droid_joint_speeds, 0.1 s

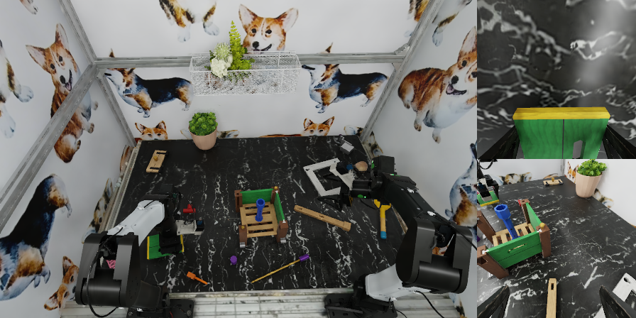R joints -15 85 57 -41 -63 -66, 327 -235 184, 38 82 -43, 91 -42 0, 94. L joints -4 84 46 -53 1 74, 216 287 44, -2 0 -100, -98 -19 2, 81. Camera -130 61 891, 64 -1 -76, -3 -100 -1

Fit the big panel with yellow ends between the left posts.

[0.00, 0.00, 0.00, 0.00, 0.00, 0.00, 0.00, 0.01, -0.01, 0.00, 0.01, 0.00, 0.01, 0.58]
